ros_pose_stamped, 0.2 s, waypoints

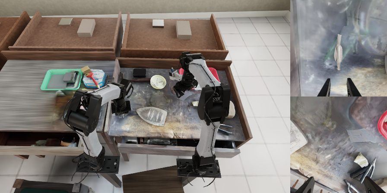R 371 -188 136, -1 -1 -100, 66 -75 0, 78. L 273 154 38, -1 0 -100, 21 -98 0, 27. Camera -194 4 917, 56 2 -83, 4 -100 0
right_pose: {position: {x: 0.3714, y: -0.1877, z: 0.1364}, orientation: {x: 0.935, y: 0.354, z: -0.006, w: 0.002}}
right_gripper: {position: 0.0784}
left_pose: {position: {x: 0.2727, y: 0.1542, z: 0.0383}, orientation: {x: 0.995, y: 0.103, z: -0.005, w: 0.000}}
left_gripper: {position: 0.0275}

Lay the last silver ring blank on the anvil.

right_pose: {position: {x: 0.3773, y: -0.1988, z: 0.1418}, orientation: {x: 0.938, y: 0.345, z: -0.004, w: 0.002}}
right_gripper: {position: 0.0783}
left_pose: {position: {x: 0.2723, y: 0.1543, z: 0.0383}, orientation: {x: 0.995, y: 0.103, z: -0.005, w: 0.000}}
left_gripper: {position: 0.0273}
